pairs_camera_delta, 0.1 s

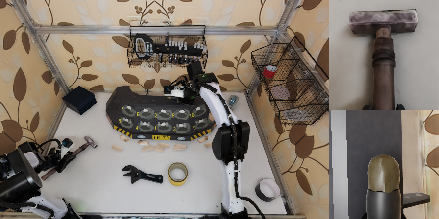R 71 -53 937, -40 22 89, 6 -96 26, 24. L -445 223 929, 38 0 92, 75 58 -31, 21. Camera 881, 0 -64 -77

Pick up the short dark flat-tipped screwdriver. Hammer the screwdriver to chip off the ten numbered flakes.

R: position x=-1 y=+6 z=+1 rotation rx=-1.5 ry=-0.7 rz=+0.0 grip=-24 | L: position x=+17 y=+12 z=-7 rotation rx=-2.9 ry=+4.4 rz=-2.3 grip=-21
